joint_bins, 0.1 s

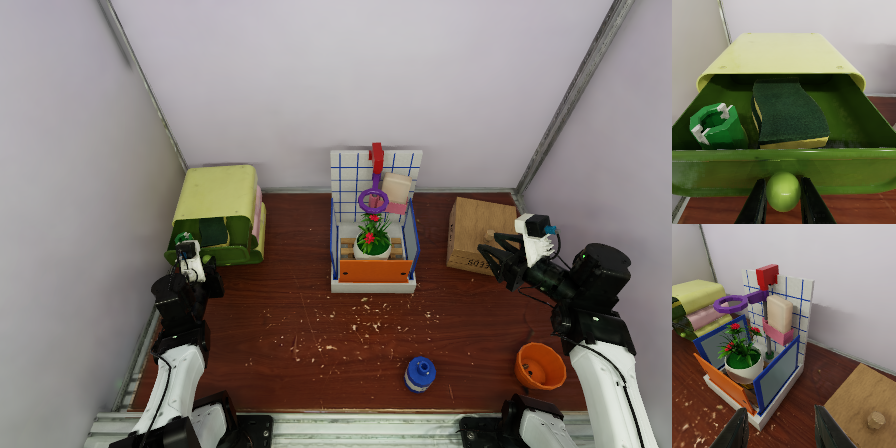R joints -15 48 43 -9 -49 -12, 300 -252 308, 80 57 -21, 58 -82 -1, 44. L joints 19 55 21 19 13 3, 329 376 193, 96 9 -27, 9 -100 0, 23. Camera -117 54 883, 63 2 -78, 1 -100 -1

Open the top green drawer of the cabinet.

128 128 128 128 128 128 126 130 118 125 121 130 128 37
